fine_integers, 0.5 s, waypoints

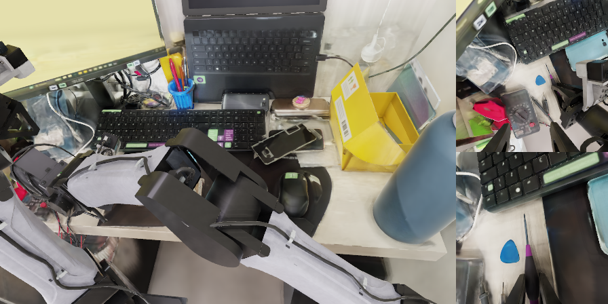R 260 342 18, 65 26 -71, -6 -92 -39, 16. L 260 425 194, 40 -17 -90, -35 -94 2, 44. Camera -85 -4 561, 63 10 -77, 10 -99 -5
26044,34171,1816,-26055,2688,-9424,1552,26036,42460,19360,29277,-5185,6661,4416

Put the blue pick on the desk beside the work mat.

25928,34089,1538,-26136,2638,-9391,5551,25985,42478,19138,29244,-5142,6606,2358
